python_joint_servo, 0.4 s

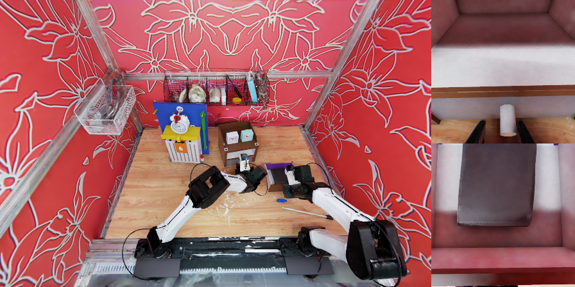R joints 3 64 27 -28 0 0, 242 -293 47, 44 2 -90, 5 -100 0, 12. L joints -58 141 92 4 -59 -40, 414 -73 30, 92 17 -36, 18 -98 -1, 29. Camera -153 63 862, 66 0 -75, -1 -100 -1
right.servo_j([0.057, 1.108, 0.479, -0.484, -0.002, -0.004])
right.gripper.move(0.012)
left.servo_j([-1.007, 2.466, 1.600, 0.071, -1.037, -0.707])
left.gripper.move(0.029)

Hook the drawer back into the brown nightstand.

right.servo_j([0.233, 1.014, 0.706, -0.839, 0.027, 0.136])
right.gripper.move(0.000)
left.servo_j([-1.062, 2.317, 1.444, 0.027, -1.015, -0.705])
left.gripper.move(0.030)
